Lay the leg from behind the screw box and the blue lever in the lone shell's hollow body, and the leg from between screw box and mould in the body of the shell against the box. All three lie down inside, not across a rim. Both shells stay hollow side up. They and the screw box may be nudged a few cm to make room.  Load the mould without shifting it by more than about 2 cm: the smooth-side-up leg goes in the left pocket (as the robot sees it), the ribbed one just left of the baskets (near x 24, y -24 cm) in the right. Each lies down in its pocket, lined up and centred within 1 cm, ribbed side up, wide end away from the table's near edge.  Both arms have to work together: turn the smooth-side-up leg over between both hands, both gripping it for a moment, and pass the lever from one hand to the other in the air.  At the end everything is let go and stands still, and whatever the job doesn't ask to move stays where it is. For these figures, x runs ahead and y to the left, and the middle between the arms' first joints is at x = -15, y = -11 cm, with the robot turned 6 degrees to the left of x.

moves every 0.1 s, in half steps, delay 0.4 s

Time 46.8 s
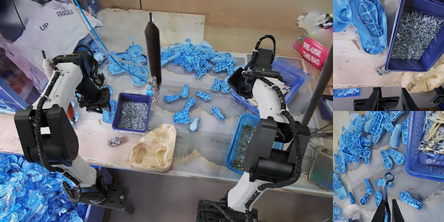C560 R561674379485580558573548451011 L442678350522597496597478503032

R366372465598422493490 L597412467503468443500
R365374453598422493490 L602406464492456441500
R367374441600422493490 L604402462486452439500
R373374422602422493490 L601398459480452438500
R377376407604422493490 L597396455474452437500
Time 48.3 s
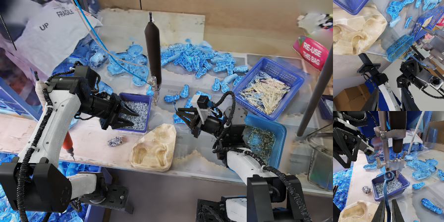C560 R506660338411505544545503589010 L474654330580560500546439565032

R479450466550490496491 L526422466494498467500
R489454475536492499491 L519430473505502473500
R495456480526494501491 L517436478513504476500
R496458482518494502491 L515440478515504478500
R496458482517494504504 L515440478517506478500
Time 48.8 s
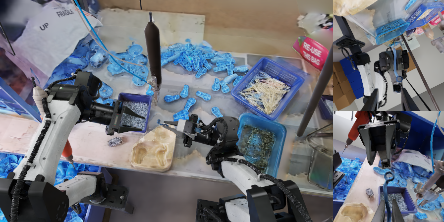C560 R496655326403497526525463589010 L481646323590544496525456586032

R496458482515494504490 L513442478519506479500
R496462484512494502500 L512446482520506481500
R496470488510496503491 L509458489514504486500
R497482494506496501504 L508472499509504489500
R498496498 L504482503505502493500
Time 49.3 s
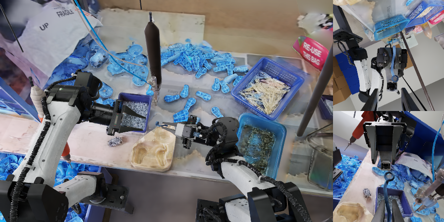C560 R495654325403496525524455586010 L482644322592540496522458588032

R500500500500498500490 L502490504
L501496504
L501502504
L501504504
R500502502498500500504 L499504504
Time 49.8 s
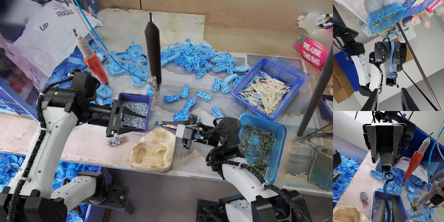C560 R495649324403494524524450584010 L483638320594533497520452585032

L498504502
R500500502498500500490 L498504502
L498504502
L498504502
R500500502500500500504
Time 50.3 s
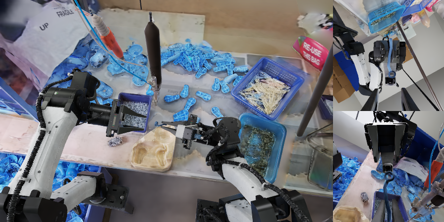C560 R495649323403494523523451584010 L483638320594533496520451585032

R500502500498500500490
hold
R502500500500500500504
R502500500500500500490
hold
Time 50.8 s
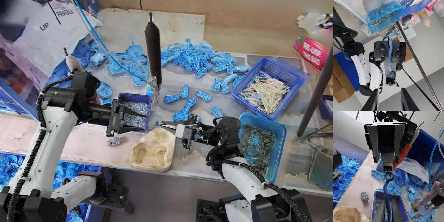C560 R495649323403494523523451584010 L483638320594533496520451585032

R500500498500500500504
hold
R500500500500502500490
hold
R500500500500502500504
